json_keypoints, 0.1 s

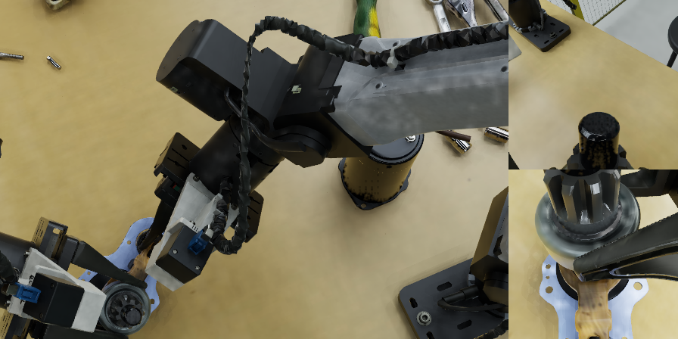R 149 -15 70, -16 75 -64, 73 53 42, 16. L 100 32 93, -52 -73 -45, -71 66 -24, 44. Camera -74 -15 758, 35 -15 -93, -39 -92 0
{"right": {"points": [168.7, -104.1, 147.8, 135.9, -24.0, 62.8, 162.2, -5.1, 78.0]}, "left": {"points": [163.0, 119.5, 146.8, 77.3, 53.5, 85.8, 123.0, 11.3, 100.9]}}

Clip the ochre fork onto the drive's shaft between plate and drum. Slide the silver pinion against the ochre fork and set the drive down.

{"right": {"points": [170.2, -111.4, 157.0, 141.8, -26.9, 76.2, 156.1, -16.0, 85.0]}, "left": {"points": [161.7, 119.9, 149.7, 90.9, 39.1, 95.2, 105.3, 26.0, 99.8]}}
